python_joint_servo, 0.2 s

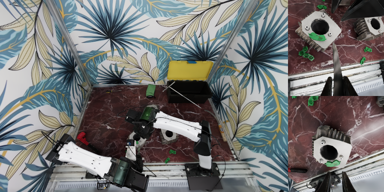R joints 67 114 111 -79 2 101, 167 71 174, 6 12 -99, -56 -82 -13, 18. L joints -108 65 54 -71 -41 -106, 46 93 175, 57 -29 -77, -9 -95 29, 17. Camera -102 69 880, 62 -2 -78, -2 -100 1
right.servo_j([1.163, 1.995, 1.941, -1.374, 0.038, 1.756])
right.gripper.move(0.018)
left.servo_j([-1.890, 1.141, 0.935, -1.244, -0.707, -1.853])
left.gripper.move(0.017)

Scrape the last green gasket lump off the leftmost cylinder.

right.servo_j([1.111, 2.111, 2.032, -1.392, 0.024, 1.542])
right.gripper.move(0.016)
left.servo_j([-1.798, 1.278, 0.997, -1.247, -0.692, -1.842])
left.gripper.move(0.000)
